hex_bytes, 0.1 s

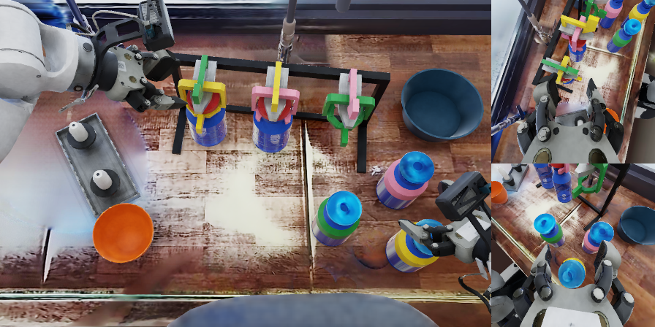R 282 716 223, -54 52 66, 78 0 63, 85. L -112 632 392, 72 67 20, 27 0 -96, 51. Camera 893, 0 92 38, 100 0 0

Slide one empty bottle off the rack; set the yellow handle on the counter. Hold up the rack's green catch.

8667DB8937D281D81E4A6800800800800800800952
